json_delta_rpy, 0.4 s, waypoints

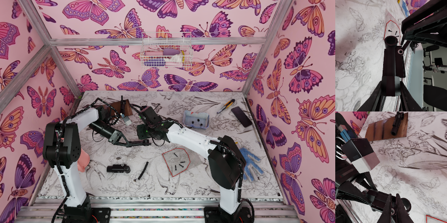R 342 78 154, 42 51 -75, 41 -84 -34, 7. L 297 149 113, -30 -80 -52, -57 -29 77, 30. Camera -116 -51 884, 62 0 -78, 0 -100 -1

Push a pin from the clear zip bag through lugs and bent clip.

{"right": {"position": {"x": -4.5, "y": -2.3, "z": -4.8}, "rotation": {"roll": -0.6, "pitch": 0.1, "yaw": -0.1}, "grip": 0.00}, "left": {"position": {"x": 2.0, "y": 0.0, "z": -1.9}, "rotation": {"roll": -0.2, "pitch": -0.9, "yaw": 0.0}, "grip": 0.00}}
